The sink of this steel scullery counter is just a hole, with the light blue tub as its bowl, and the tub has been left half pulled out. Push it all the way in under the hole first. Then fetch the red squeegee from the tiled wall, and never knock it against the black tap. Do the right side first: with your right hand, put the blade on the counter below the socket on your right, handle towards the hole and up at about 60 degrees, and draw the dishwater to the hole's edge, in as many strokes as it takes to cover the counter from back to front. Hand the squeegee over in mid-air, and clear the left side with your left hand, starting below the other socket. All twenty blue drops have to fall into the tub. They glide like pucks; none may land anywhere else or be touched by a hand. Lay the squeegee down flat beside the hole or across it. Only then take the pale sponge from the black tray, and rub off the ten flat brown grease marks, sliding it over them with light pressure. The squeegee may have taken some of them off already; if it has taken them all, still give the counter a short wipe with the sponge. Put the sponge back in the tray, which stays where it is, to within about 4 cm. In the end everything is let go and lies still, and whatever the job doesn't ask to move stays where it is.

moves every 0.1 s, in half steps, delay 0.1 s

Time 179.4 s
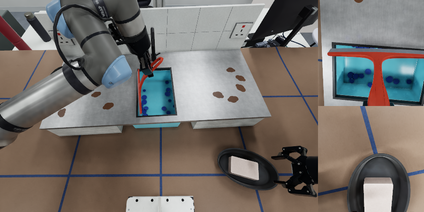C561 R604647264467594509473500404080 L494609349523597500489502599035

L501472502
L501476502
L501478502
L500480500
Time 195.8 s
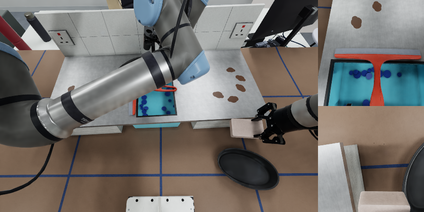C561 R592634302483598514492513401058 L500617351469595496494502600080

R522342586502486489490
R522364565502488492490
R516398545502492496490
R511432527
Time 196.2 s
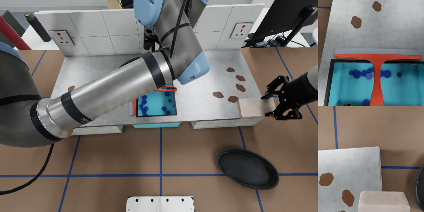C561 R595615314488598515499515401058 L500617351469595496494502600080

R506460515
R503478508
R501490504
R499494503
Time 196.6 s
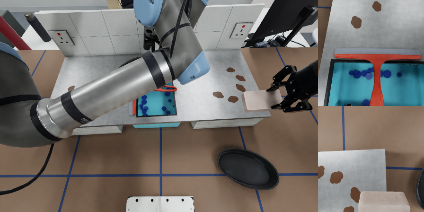C561 R596609316488598515500515401058 L500617351469595496494502600080

R498496501
hold
R496502505
R496514519497498499490
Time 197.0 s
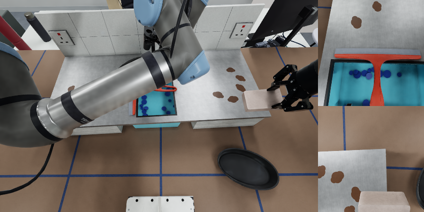C561 R596608316488598515500515401058 L500617351469595496494502600080

R494532541496496501490
R495554567493494500490
R492572595489492502490
R490584620489488505490
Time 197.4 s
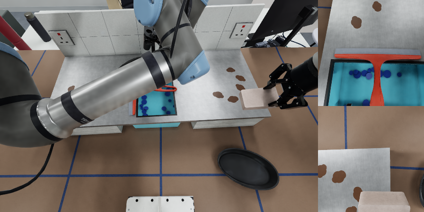C561 R595611320487598514502514401058 L500617351469595496494502600080

R490592645487486506490
R490594664487486509490
R492592677485484510490
R495584688485484513490
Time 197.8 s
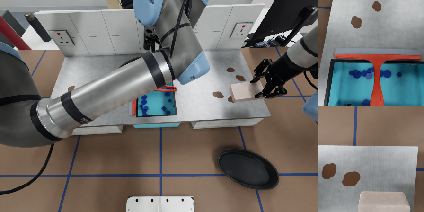C561 R594622337484598508507509401058 L500617351469595496494502600080

R498572693486484515490
R502558692487484516490
R505542685488484518490
R507528674490484517490
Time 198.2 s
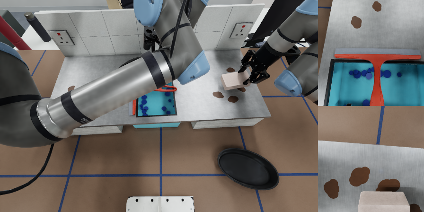C561 R593631360478598500513503401058 L500617351469595496494502600080

R510514660491486518490
R511504640492488517490
R512496620494490516490
R511492594496492512490
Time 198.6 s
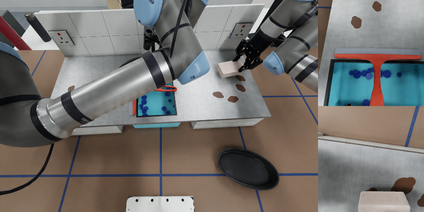C561 R594633379471596495519501402058 L500617351469595496494502600080

R510492568497494509490
R508496543499496506490
R504498524
R503500512
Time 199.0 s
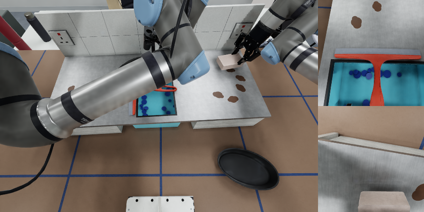C561 R595632389467594493522500402058 L500617351469595496494502600080

R502502506
hold
hold
hold
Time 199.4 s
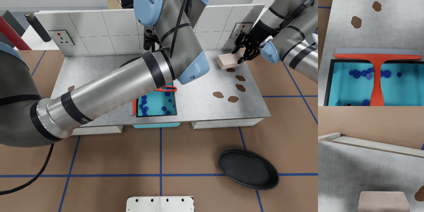C561 R595632390467594493522500403058 L500617351469595496494502600080

hold
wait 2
R500512500 L499500496501500497500
R500524500 L499498491501500494500
R500534500 L498498487502500492500
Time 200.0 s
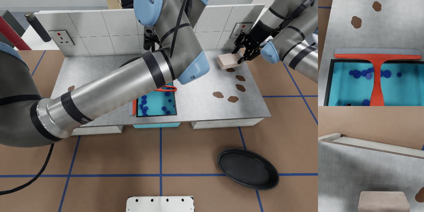C561 R596633390467594493522500403058 L500617351469595496494502600080

R498544497 L496500483502500492500
R498542497 L496500483503500493500
R498540497 L495500482502500492500
R496536498 L495500479502500492500
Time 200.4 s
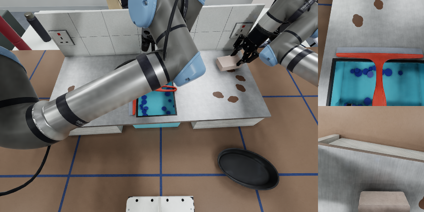C561 R596637390467594493522501402058 L499616349472596497494502600080

R500528486 L496500473502500489500
R502520474 L495500472502500489500
R507512464 L497500471504500488500
R510510454 L496500469504500488500
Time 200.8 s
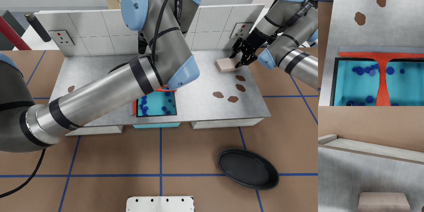C561 R596640389467594493522501403058 L499616347476597498494501600080

R512506451 L496500469503500486500
R513506448 L496498469503502486500
R512506453 L496500473502502489500
R512506453 L496498473502502489500
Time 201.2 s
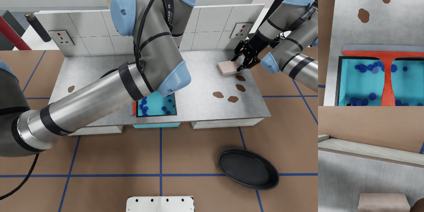C561 R597640384467594493522501403058 L499616343482598499494500600080

R512506453 L496500473502500489500
R512506451 L497498471501500487500
R513504448 L496498469501500487500
R513504448 L496498469501500487500
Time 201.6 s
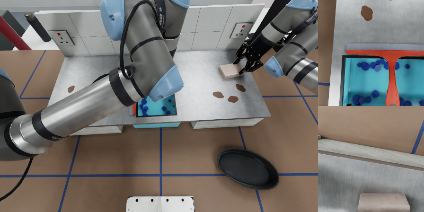C561 R598640379467594493522501403058 L498615340486599500495499600080

R514504447 L496498469501502487500
R512504453 L495500472500502490500
R506506452 L495500472502502489500
R499506452 L497500471501500487500
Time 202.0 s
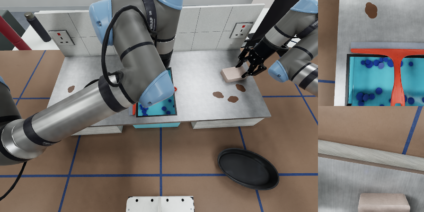C561 R600640374467594493522501403058 L498615337492600501495499600080

R495506450 L496498469501500487500
R491504448 L495498467500500486500
R490504446 L496498466500502486500
R492504457 L496498473500502490500
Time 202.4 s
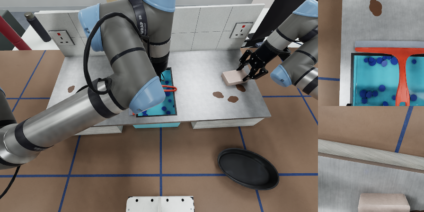C561 R599640368467594493522501403058 L497614334497600501495499600080

R492504457 L496498473500502490500
R490504456 L495498472502502489500
R490504453 L496498469501500487500
R488504450 L495498467500500486500
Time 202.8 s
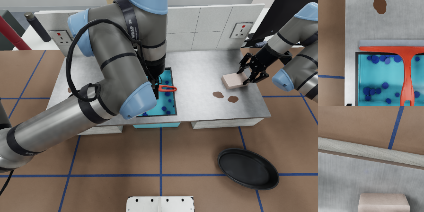C561 R598640364467594493522501403058 L497614330502600502496498600080

R488504447 L496498466500500486500
R491504458 L496498473499500488500
R488504457 L496498473499502488500
R484504458 L495498472499502488500
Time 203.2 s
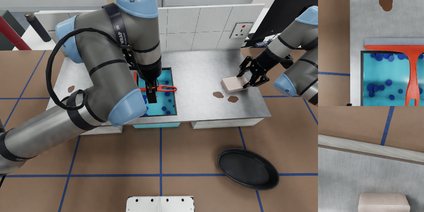C561 R597640358467594493522501403058 L496614327507600502496499600080

R480504456 L496498469501502487500
R477504455 L496498469501502487500
R476504454 L496498466501502487500
R476504454 L496498469501502487500
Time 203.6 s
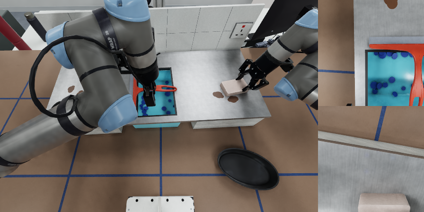C561 R595640354467594493522501403058 L496613324512599502496498600080

R476504454 L496496466500502486500
R476504454 L496496466498502487500
R475504452 L496496466498502487500
R475504452 L496496466498502487500
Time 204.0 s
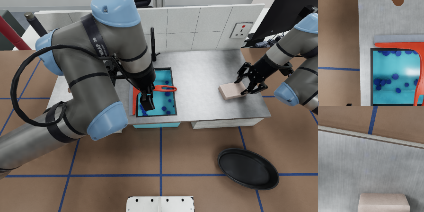C561 R592640349467594493522501403058 L496613320518598502497499600080

R475504452 L495498467500502486500
R476504454 L495498467500502486500
R471504469 L495498467500502486500
R468504485 L495496467498502487500
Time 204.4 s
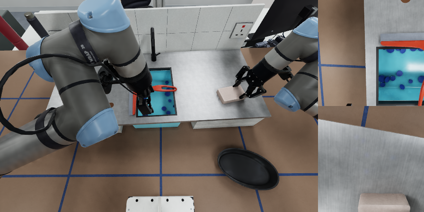C561 R589640344467594493522501403058 L495612316524597502498499600080

R464504500 L496496466498502487500
R459504511 L495496465498502487500
R465504512 L497496471499502488500
R465504516 L496498473499502491500
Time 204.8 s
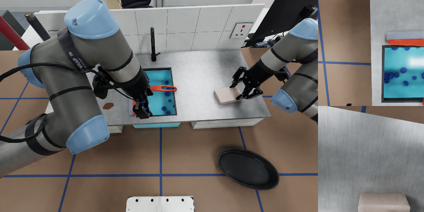C561 R584640344467594493522501403058 L494612313529596501499499600080

R465504516 L497498478500502493500
R462504519 L496498481500502493500
R460504520 L496498481500502493500
R466504518 L499498484498502494500
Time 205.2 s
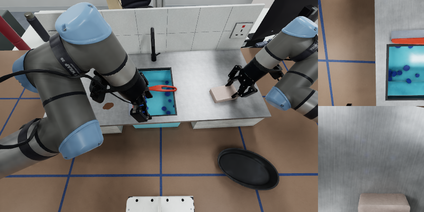C561 R580640346467594493522501403058 L494611310532595501499500600080

R476492511 L499492488
R485480506 L499486491
R491468501 L499482496
R496458501 L499476498
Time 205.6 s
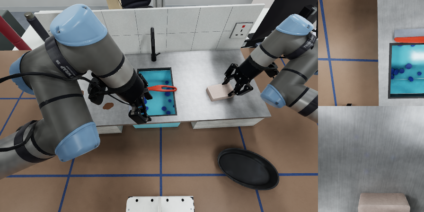C561 R577640348467594493522500402058 L494611308534594500500500600080

R497450499 L498474501
R497450499 L500470500
R499448498 L500470500
R499448498 L500470500
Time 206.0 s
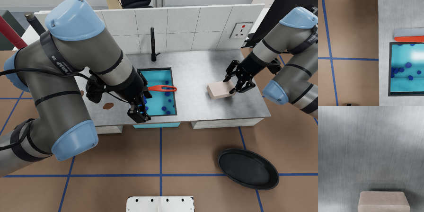C561 R577635348467594493522500403058 L494608308534594499500501600080

R499458498 L500476500
R499470498 L498482501
R499482498 L498490501
R499490498 L498494501
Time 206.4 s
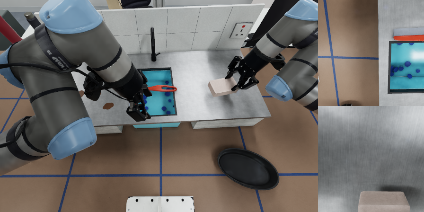C561 R577630348467594493522500403058 L494605308534594499500501600080

R499494498 L500496500
hold
hold
hold
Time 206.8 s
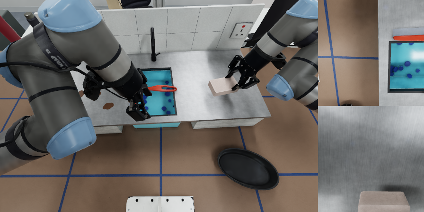C561 R577629348467594493522500403058 L494605308534594499500500600080

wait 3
R479502495499502498490
R423500475498506497490
R341496441498512494490
R259484398500518493490
R289484407501516494490
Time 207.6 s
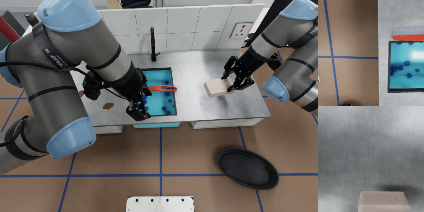C561 R568628345468594493520500402058 L494604308534594500500500600080

R251468372501520497490
R315472399502516499490
R285456366501520502490
R275442343501524504490
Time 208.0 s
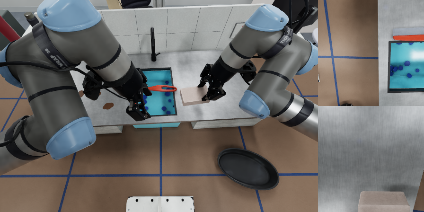C561 R541626332469595496513500401058 L494604308534594500500500600080

R319450369501520504490
R331444366499520506490
R371452392499516506490
R411464423499512506490
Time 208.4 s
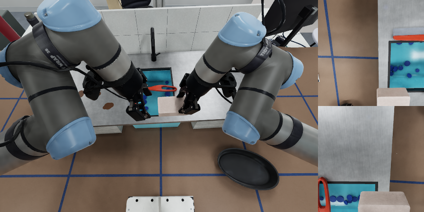C561 R518619316468595499504500400058 L494604308535594500500500600080

R444476449499508503490
R471486471
R484492484
R492496491
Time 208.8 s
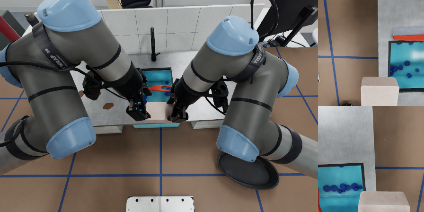C561 R509616309466594500500500400058 L494604308535594500500500600080

R497498495
hold
hold
hold
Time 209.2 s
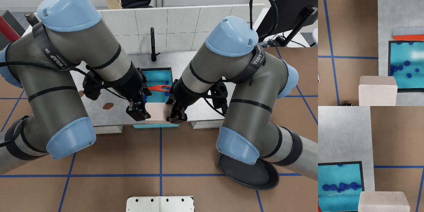C561 R509616308466594500499500400058 L494604308535594500500500600080

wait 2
L508522502
L526566502
L534588501
L529578500
L521556498
L511534498
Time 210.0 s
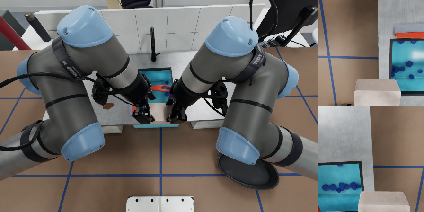C561 R508616308466594500500500400058 L497612309535594500500500600080

L505518497
L503510498
L502504499
hold
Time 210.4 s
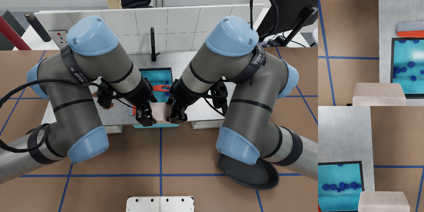C561 R509615308466594500500500400058 L498616308535594500500500600080

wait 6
L500496500
hold
L500498500502500499460
L500500500502500499460
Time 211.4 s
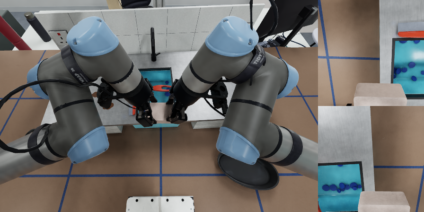C561 R509616308466594500499500400058 L498616308534594499500500600080

L500500500500500500460
hold
L498504501500500500460
L499504498500500500460
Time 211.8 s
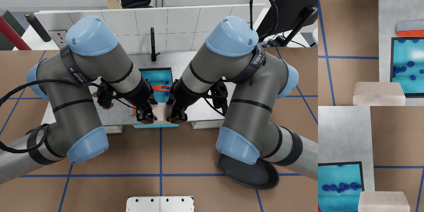C561 R509616308466594500499500400058 L498615308535594500500500600058

L499504498500500500460
L499502498498500501460
hold
hold
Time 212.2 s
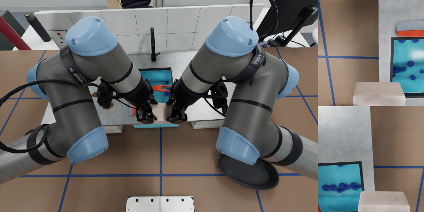C561 R509616308466594500499500400058 L498615308535594500500500600058

hold
hold
hold
hold
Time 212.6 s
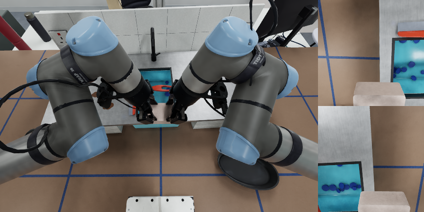C561 R509616308466594500500500400058 L498615308535594500500500600058

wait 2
R499500503500500500522
R499500503500500500522
R499500503500500500522
R499500503500500500522
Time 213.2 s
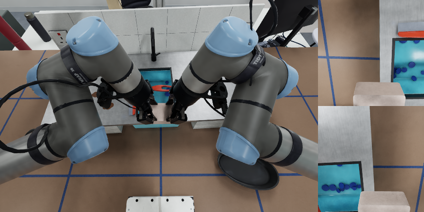C561 R509616308466594500500500400059 L498615308534594499500501600058

R499500503500500500520
R500498500500500500505
hold
hold
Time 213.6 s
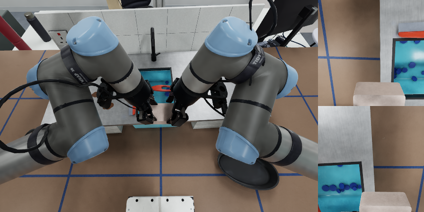C561 R509616308466594500499500400080 L498615308534594499500501600058

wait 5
R503488501
R507478500
R512468499
R514460500
R517458500
R517456500
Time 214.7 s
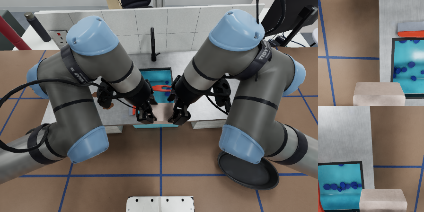C561 R510612308466594500499500400080 L498615308534594500500500600058

R517454500
R517454500
R513464501
R510476500
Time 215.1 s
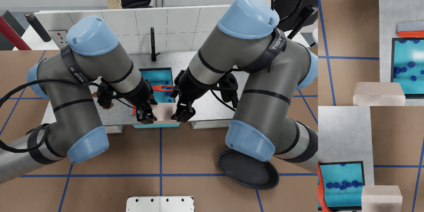C561 R512607308466594500499500400080 L498615308534594500500500600058

R506486501
R503494501
hold
hold
